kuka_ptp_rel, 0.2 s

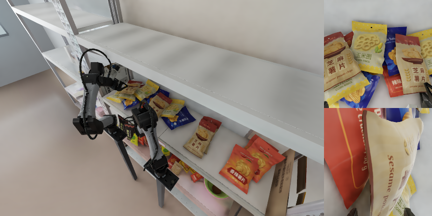R joints 69 116 35 53 49 -57, 264 93 36, 91 26 -31, 35 -10 93, 46. L joints 43 40 66 -68 35 26, 191 276 306, 83 0 -55, 1 -100 1, 93. Camera -211 -417 846, 53 45 -72, 64 -77 0

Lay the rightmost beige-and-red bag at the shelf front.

R: PTP_REL {A1 -0.76, A2 0.47, A3 0.88, A4 0.04, A5 -0.69, A6 -0.50}
